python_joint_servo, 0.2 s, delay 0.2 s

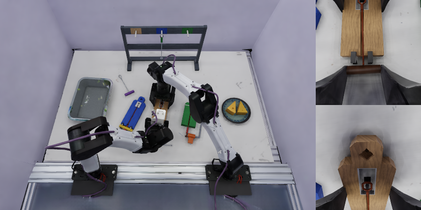R joints 37 143 126 -74 0 47, 343 -2 19, -2 0 -100, -17 -98 1, 72. L joints -70 99 39 9 -49 -42, 219 17 23, 84 -14 -53, -16 -99 0, 55. Camera -148 8 966, 46 1 -89, 0 -100 -1
right.servo_j([0.654, 2.490, 2.206, -1.294, 0.005, 0.820])
right.gripper.move(0.072)
left.servo_j([-1.215, 1.728, 0.684, 0.163, -0.858, -0.740])
left.gripper.move(0.055)

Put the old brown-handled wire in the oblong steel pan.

right.servo_j([0.652, 2.484, 2.187, -1.258, 0.016, 0.829])
right.gripper.move(0.031)
left.servo_j([-1.144, 1.622, 0.852, -0.258, -0.660, -0.783])
left.gripper.move(0.015)
